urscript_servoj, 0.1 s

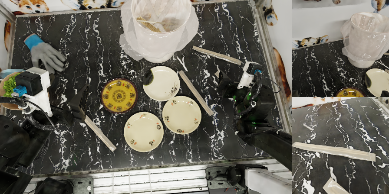R joints -6 83 18 41 1 5, 361 -342 85, 90 -10 -43, -14 -99 -7, 92. L joints -23 48 50 -19 0 -3, 290 182 317, 87 -37 -31, -38 -92 5, 92. Camera 136 0 746, 24 -1 -97, -7 -100 -1
servoj([-0.1099, 1.4498, 0.3067, 0.7229, 0.0100, 0.0842]) # right
rq_move(0) # right
servoj([-0.3945, 0.8327, 0.8660, -0.3383, 0.0011, -0.0471]) # left
rq_move(0) # left

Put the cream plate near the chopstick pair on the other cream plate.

servoj([-0.1143, 1.3953, 0.3074, 0.6355, -0.0162, 0.1084]) # right
rq_move(110) # right
